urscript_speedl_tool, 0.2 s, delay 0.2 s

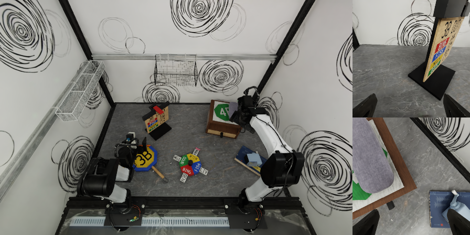R 396 687 526, 33 84 42, 78 1 -63, 93. L -230 785 481, 11 17 98, 99 -7 -10, 94. Camera 894, 1 77 64, 100 -1 0

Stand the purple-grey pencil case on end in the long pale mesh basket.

speedl(in_tool([0.084, -0.047, 0.060, 0.25, 0.12, -0.31]), a=5) # right
rq_move(1) # right
speedl(in_tool([0.000, 0.000, 0.000, 0.00, 0.00, 0.00]), a=5) # left
rq_move(0) # left
